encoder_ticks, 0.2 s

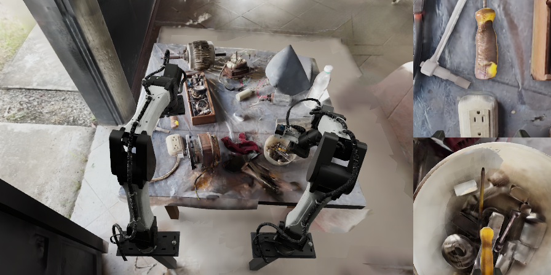R joints -21 107 75 -57 -23 -87, 340 -293 44, 15 36 -92, 91 -40 -1, 9. L joints -11 112 104 -63 -9 -21, 449 172 146, 36 10 -93, 21 -98 -2, 53. Camera -154 20 884, 55 1 -83, 1 -100 -1
1804,3266,2903,1395,1788,1053,9,1925,3322,3236,1336,1945,1806,53

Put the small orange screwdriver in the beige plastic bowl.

1804,3279,2909,1399,1803,1055,0,1925,3322,3236,1336,1945,1806,53
